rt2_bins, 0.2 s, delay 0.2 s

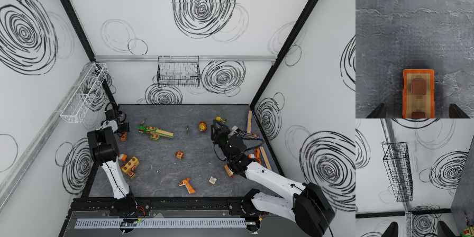R 342 -135 270, 96 26 0, -2 7 -100, 42. L 486 447 23, 50 6 -86, 11 -99 0, 65. Camera -126 65 886, 64 -1 -77, 0 -100 1

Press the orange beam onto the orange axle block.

0 128 128 128 128 128 128 136 128 128 128 128 128 128 75
